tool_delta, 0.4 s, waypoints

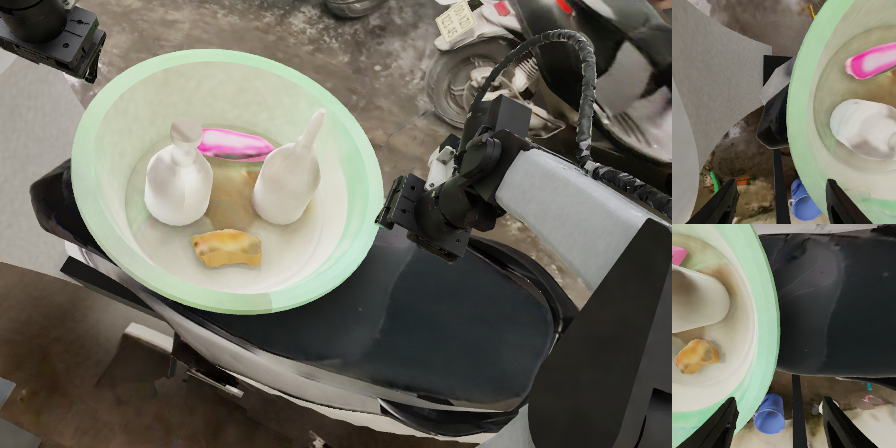R 301 547 297, 1 98 21, 95 6 -32, 64. L -138 556 445, 16 97 20, 96 -10 -28, 63. Camera 1570, 32 84 44, 94 -35 0

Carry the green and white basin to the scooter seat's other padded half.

R501499488501502499499 L496501490498500500501
